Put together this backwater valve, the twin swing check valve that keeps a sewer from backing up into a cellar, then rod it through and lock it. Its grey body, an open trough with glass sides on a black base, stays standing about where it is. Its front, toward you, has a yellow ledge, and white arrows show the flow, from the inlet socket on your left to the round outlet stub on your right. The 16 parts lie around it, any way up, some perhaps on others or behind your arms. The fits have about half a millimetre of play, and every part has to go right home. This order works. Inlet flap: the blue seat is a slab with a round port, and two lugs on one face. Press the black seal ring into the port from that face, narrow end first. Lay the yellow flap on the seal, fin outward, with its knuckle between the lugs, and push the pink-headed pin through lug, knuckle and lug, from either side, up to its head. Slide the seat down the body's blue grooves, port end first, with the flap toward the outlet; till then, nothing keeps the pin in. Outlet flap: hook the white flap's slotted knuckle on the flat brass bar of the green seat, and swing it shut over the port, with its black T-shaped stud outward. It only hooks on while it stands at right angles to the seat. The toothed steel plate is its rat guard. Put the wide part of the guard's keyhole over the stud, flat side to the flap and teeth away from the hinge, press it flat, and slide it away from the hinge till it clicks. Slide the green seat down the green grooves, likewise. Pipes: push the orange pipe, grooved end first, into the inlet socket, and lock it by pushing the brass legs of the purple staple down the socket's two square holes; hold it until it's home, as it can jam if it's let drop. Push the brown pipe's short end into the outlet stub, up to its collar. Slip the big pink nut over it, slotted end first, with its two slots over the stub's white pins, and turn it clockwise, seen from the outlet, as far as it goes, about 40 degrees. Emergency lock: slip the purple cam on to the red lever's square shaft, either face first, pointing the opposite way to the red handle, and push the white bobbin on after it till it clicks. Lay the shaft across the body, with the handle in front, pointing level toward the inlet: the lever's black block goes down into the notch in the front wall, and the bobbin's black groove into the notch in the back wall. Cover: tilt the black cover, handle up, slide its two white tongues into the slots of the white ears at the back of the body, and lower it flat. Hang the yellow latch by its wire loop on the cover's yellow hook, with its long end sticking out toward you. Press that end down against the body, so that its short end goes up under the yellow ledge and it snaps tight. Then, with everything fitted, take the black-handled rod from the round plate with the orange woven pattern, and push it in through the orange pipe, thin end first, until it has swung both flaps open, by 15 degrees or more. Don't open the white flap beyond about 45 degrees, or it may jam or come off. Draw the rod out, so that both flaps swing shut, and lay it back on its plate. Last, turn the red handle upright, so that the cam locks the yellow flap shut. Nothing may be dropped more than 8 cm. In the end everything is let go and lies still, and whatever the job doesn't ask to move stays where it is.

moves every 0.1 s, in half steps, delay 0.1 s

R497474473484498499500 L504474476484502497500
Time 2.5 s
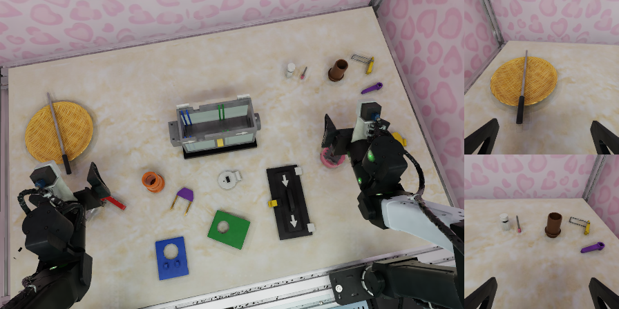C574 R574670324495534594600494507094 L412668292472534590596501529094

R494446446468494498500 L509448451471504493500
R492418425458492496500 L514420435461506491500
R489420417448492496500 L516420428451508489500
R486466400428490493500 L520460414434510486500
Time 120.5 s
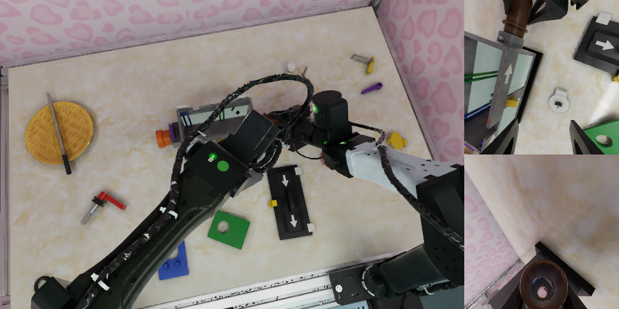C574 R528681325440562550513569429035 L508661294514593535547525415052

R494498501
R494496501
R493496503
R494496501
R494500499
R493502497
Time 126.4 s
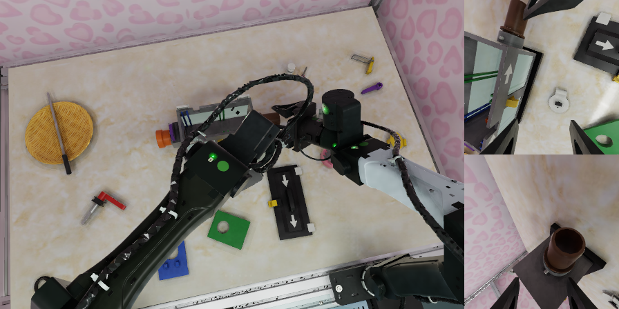C574 R528670323436557552511574433048 L508661294514593535547525415052

R523530476489498492500
R522526480491500492500
R520526481491500494500
R517520485493500495500
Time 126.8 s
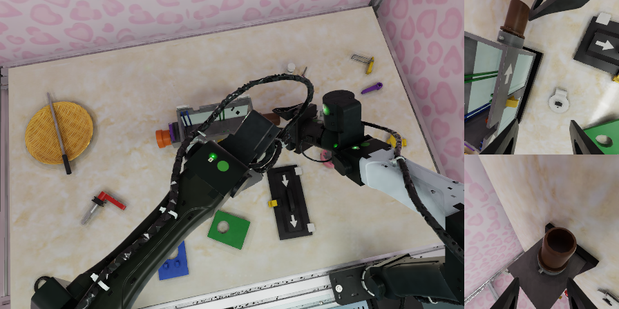C574 R529672321437560550513571431048 L508661294514593535547525415052

R512510492
R505500495
hold
hold
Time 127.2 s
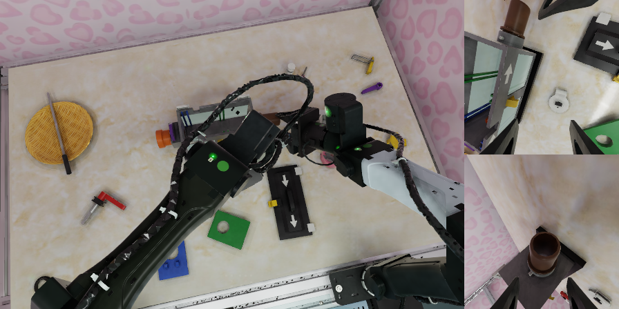C574 R531674319438562548515569429048 L508661294514593535547525415052

hold
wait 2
L478504488506486501509
L458510476510470500509
L440510471516458501506
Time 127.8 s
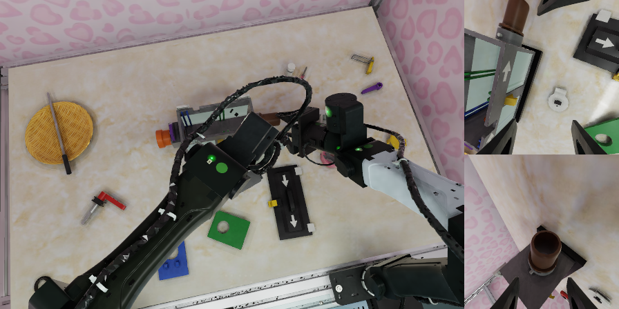C574 R531673319438562548515570430048 L506662292512593535548525416058

L440502483525450498500
L447502490529446497500
L445506490531444498500
L443508491531442498500
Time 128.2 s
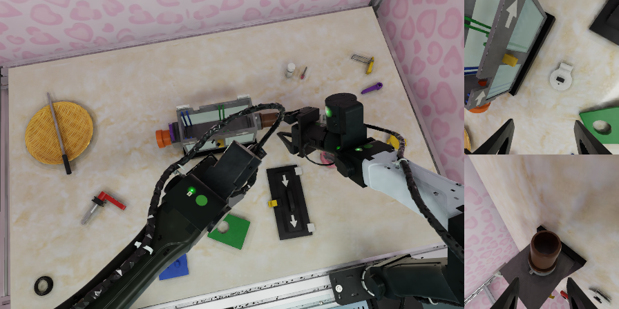C574 R531673319438562548515570430048 L497664285504591541562530427061

L439508491531442500500
L439506491531442500500
L437506488533442500500
L436506484533442500500
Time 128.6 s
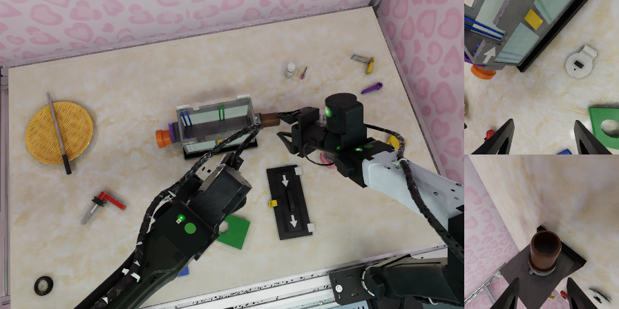C574 R531673319438562548515570430048 L486666279490586550578538451061

L432506483530442502500
L430506483530440502500
L428506481530440504500
L425508476529442505500
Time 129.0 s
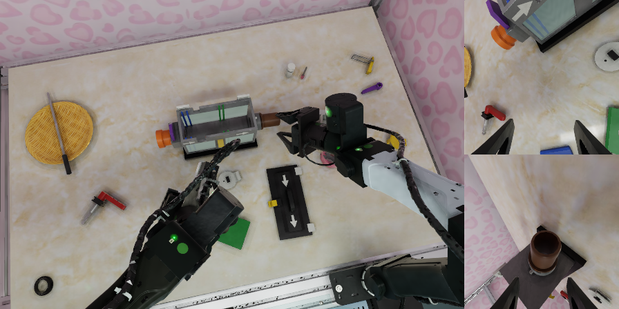C574 R531673319438562548515570430048 L476668275477580555588541476061

L422510471529442507500
L419510467529442507500
L419508467527442509500
L415506464527442509500
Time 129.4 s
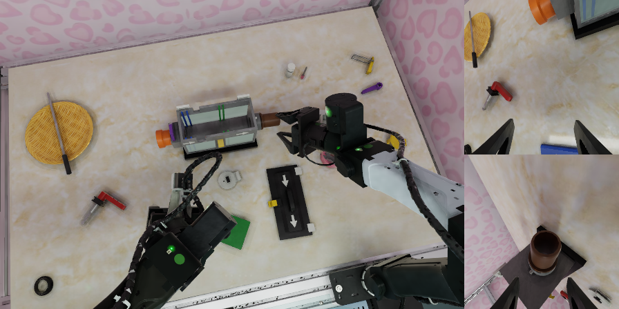C574 R531673319438562548515570430048 L466670270462574555590542504061

L413506463526444511500
L412508459526444513500
L412506459526444513500
L412504459526444515500
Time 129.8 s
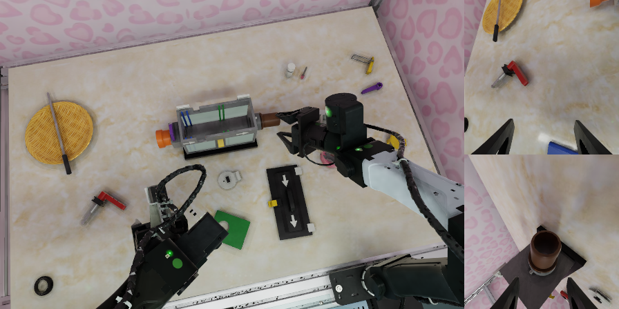C574 R531673319438562548515570430048 L456672264449569551586540532061

L410506459523446517500
L408508457521446516500
L407510454521446518500
L409510453519446520500
